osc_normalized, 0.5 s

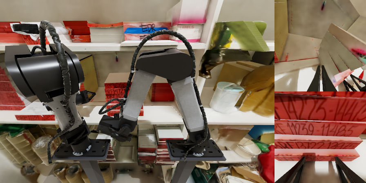R 192 63 33, 96 0 -27, 2 -100 5, 74. L 257 263 124, 87 -45 -22, -33 -84 43, 6. Camera -249 2 430, 87 0 -49, 1 -100 0

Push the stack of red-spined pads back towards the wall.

[0.098, 0.016, -0.003, 0.015, 0.004, -0.014, -0.60, 0.000, 0.000, 0.000, 0.000, 0.000, 0.000, 0.85]
